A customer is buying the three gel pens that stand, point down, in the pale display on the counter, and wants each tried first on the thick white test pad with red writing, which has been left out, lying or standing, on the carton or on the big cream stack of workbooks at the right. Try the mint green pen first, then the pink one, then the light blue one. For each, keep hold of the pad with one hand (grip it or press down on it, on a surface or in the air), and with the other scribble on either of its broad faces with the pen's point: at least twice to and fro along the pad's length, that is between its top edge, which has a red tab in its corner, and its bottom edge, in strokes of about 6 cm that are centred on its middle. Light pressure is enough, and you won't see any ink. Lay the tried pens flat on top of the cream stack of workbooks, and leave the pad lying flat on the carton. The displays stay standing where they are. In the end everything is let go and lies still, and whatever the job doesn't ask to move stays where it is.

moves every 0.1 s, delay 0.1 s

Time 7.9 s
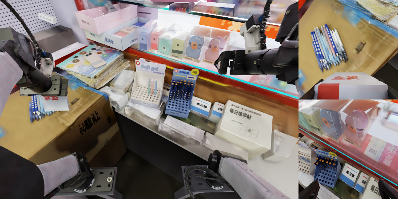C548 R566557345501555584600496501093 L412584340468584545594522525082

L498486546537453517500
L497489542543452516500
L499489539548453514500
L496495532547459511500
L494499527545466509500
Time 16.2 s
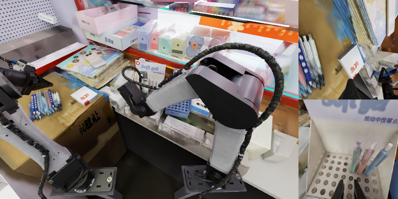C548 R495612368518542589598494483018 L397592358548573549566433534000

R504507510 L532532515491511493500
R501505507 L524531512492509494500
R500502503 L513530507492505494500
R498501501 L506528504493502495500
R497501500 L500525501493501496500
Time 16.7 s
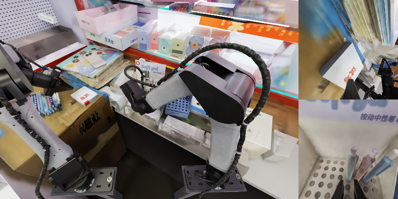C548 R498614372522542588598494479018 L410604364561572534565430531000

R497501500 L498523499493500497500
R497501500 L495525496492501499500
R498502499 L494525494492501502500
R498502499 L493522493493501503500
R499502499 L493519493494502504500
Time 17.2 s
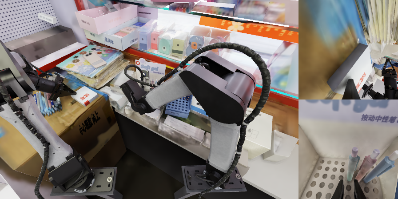C548 R497614372521542588598494479018 L410612364564571529562430536000

R499502499 L493519493494502504500
L494518494494502504500
L494518494494502504500
L494518494494502504500
L493518494494501504500
L493518494494501504500
L493518494494501504500
L494517494494502504500
R502501501500501499500 L494518494494502504500
R503502502 L494517494494501504500
R503502504499502499500 L493517494494501504500
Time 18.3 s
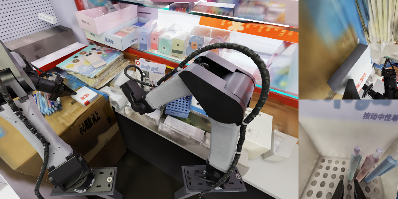C548 R497615372520543588598494480018 L410612364564571529562430536000

R504502505 L493517494494501504500
R504501508500503500500 L494518494494501504500
R506503510500504500500 L494518494494502504500
R505503511500504500500 L494517494494502504500
R505503512500504500500 L493518494494501504500
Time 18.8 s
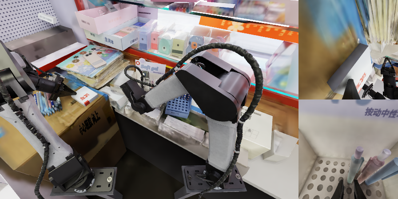C548 R498616374522543587597493479018 L410612364564571529562430536000

R505502511500503500500 L494517494494501504500
R505501510500503500500 L494517494494501504500
R504500507 L494517494494501504500
R503499505 L493518494494501504500
R502499504 L493517494494501504500
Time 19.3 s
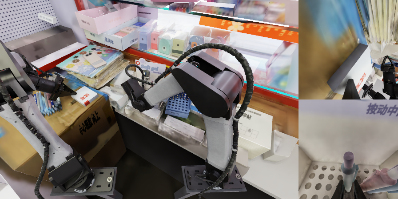C548 R499618377525543587597493476018 L410612364564571529562430536000

R502499503 L494517494494501504500
R502499503 L494518494494502504500
R502498503 L494517494494502504500
R501498503 L493517494494501504500
R501498502 L493517494494501504500
L494518494494501504500
L494517494494502504500
L494518494494501504500
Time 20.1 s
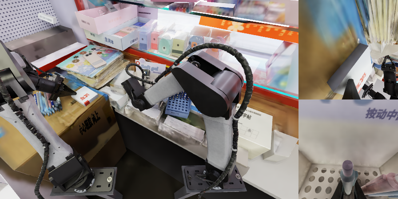C548 R499617378525543587597493475018 L410612364564571529562430536000

L493518494494501504500
L493517494494501504500
R501501500500501499482 L494517494494501504500
R501501500500501499482 L494517494494502504500
R501501500500501499491 L494517494494502504500
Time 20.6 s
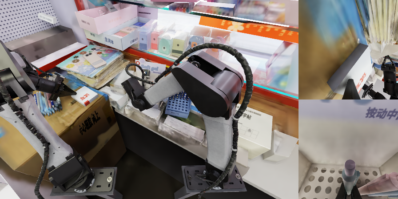C548 R499617378525543587597493475009 L410612364564571529562430536000

R501500499500501500492 L493517494494501504500
R501501499500501500492 L493517494494501504500
R501499499 L494517494494501504500
R501497499500500499492 L494517494494502504500
R500491498501499499492 L494518494494502504500
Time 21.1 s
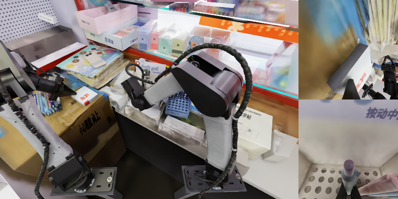C548 R499617378526543586597493475008 L410612364564571529562430536000

R500485498502498499492 L493518494494501504500
R498477497503497499492 L493517494494501504500
R496468496504496499492 L494517494494501504500
R491456495506494500492 L494517494494502504500
R487448494507493501492 L494517494494502504500
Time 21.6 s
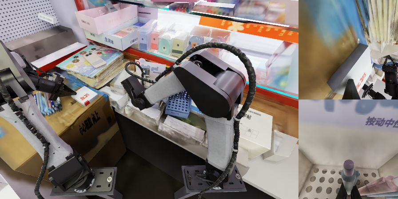C548 R499614378525542587597492476008 L410612364564571529562430536000

R473445487506486500492 L493517494494501504500
R460445480503479498492 L493517494494501504500
R443449473500469496492 L493518494494501504500
R431453470497461495492 L494517494494502504500
R422461472496456497492 L494517494494502504500
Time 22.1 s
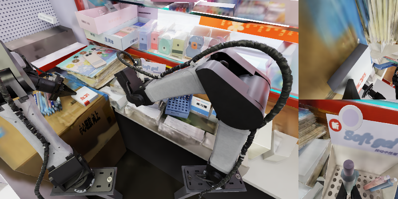C548 R487599372507539592599490496008 L410612364564571529562430536000

R417467474496454499492 L494517494494501504500
R413471476497454503492 L494517494494501504500
R410473474498453506492 L493517494494501504500
R407478471500452507492 L494517494494501504500
R406483467501451508492 L494517494494501504500
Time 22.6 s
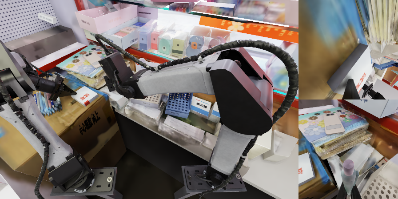C548 R459588364462543582589493545008 L410612364564571529562430536000

R412487470503455508492 L494517494494502504500
R417486473504460510492 L493517494494501504500
R434492482504471509492 L493517494494501504500
R448498489504480507492 L493517494494501504500
R465498492503487505492 L494517494494502504500
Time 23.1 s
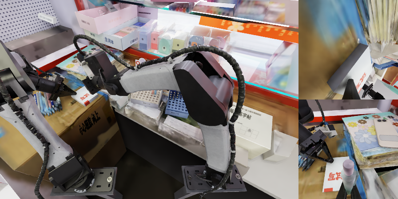C548 R433590358431543558563499577008 L410612364564571529562430536000

R475494495503491505492 L494517494494502504500
R483487494504493505492 L494517494494501504500
R486483493504494506492 L493517494494501504500
R488483493504494505492 L493517494494501504500
R488484493504495505492 L494517494494501504500
